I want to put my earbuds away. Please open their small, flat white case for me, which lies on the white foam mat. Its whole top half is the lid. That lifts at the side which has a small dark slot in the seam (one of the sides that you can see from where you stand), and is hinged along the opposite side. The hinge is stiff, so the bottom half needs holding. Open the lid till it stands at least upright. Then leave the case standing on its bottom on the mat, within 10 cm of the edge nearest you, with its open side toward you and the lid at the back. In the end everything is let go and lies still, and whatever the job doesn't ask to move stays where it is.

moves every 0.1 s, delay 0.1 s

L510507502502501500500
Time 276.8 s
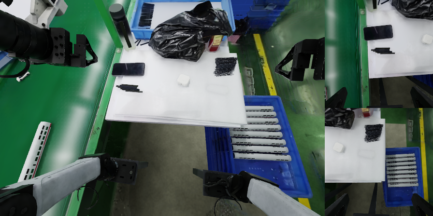C568 R577565297504588548600500491095 L444566313508588547599498489095

L520514503503501499500
L530520505506502498500
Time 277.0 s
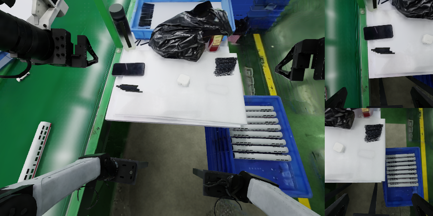C568 R577565297504588548600500491095 L445568313508589546599498488095

L533518508509501498500
L533515512512500498500
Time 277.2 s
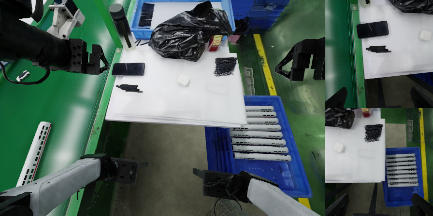C568 R577565297504588548600500491095 L451573312510589545599496484095

L533514515514499497500
L533515517514498497500
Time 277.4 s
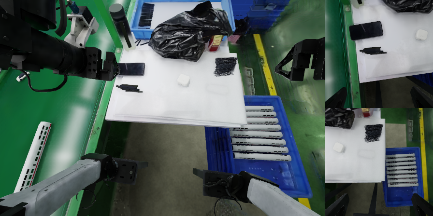C568 R577565297504588548600500491095 L457577312512588547598496481095

L532514518514498496500
L533512519515498496500
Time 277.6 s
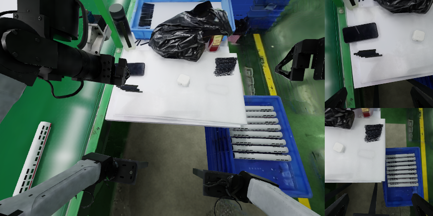C568 R577565297504588548600500491095 L464583313514585550598496479095

L533512520515498495500
L534511519516498495500
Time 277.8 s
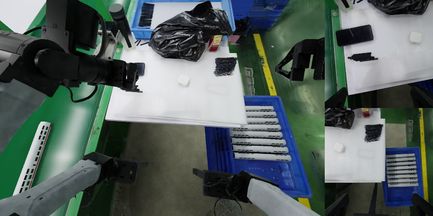C568 R577565297504588548600500491095 L470588314516584553597496477095

L534511520516498495494
L534510521517499494494
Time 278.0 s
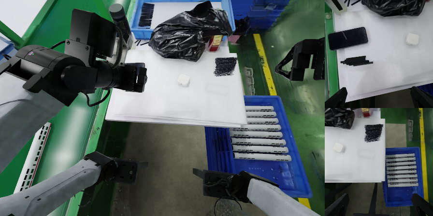C568 R577565297504588548600500491095 L474591315517582555597496475093

L534510522517499494500
L535511523517499494500
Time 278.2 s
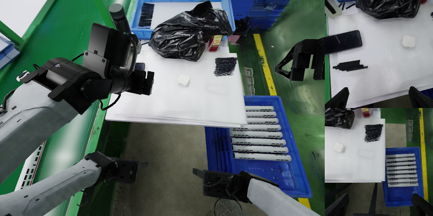C568 R577565297504588548600500491095 L479595316519579559596496474089

L537513523516500494500
L537513523516500493500
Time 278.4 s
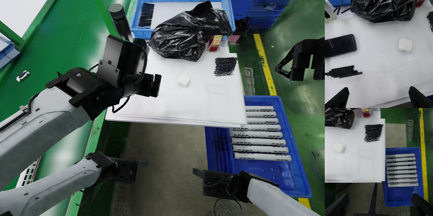C568 R577565297504588548600500491095 L485599318521575562596497472089

L536513523517501493500
L537512524518501492500
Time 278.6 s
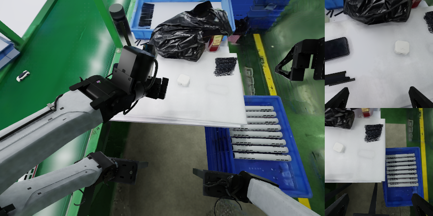C568 R577565297504588548600500491095 L490604319523572565595497469089

L538510524519501492500
L538509525520502491494
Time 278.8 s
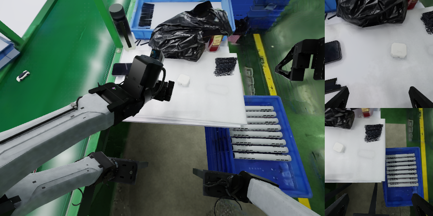C568 R577565297504588548600500491095 L495610321526569568594498467089

L538508526521503490494
L537507526521503490500
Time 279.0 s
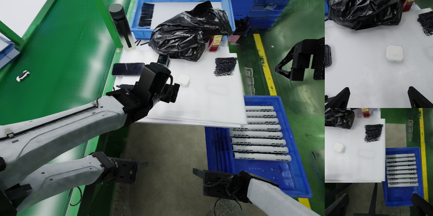C568 R577565297504588548600500491095 L501615323528564571594498465085

L535503526522504490500
L531498525522505490500
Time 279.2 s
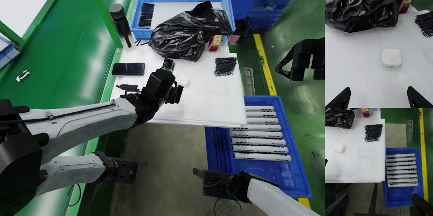C568 R577565297504588548600500491095 L506620326531559574593498463084

L526493523521505490500
L522490520520504491500
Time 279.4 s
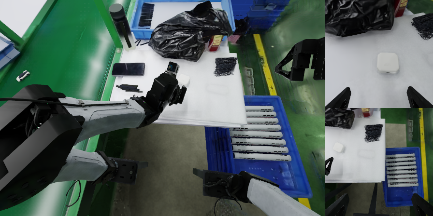C568 R577565297504588548600500491095 L509624329535553577592498460084

L518486515516503492500
L515487512513503494500
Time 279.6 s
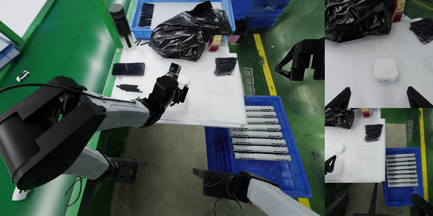C568 R577565297504588548600500491095 L512625332538546581591499458084

L512489510510502495500
L511494509507502496500
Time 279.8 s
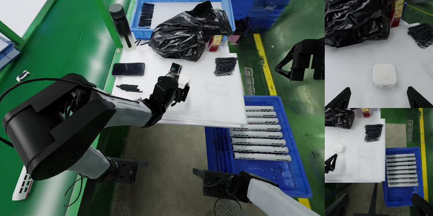C568 R577565297504588548600500491095 L513624333539542582591499458084

L510496508506502497500
L511495509506501497500
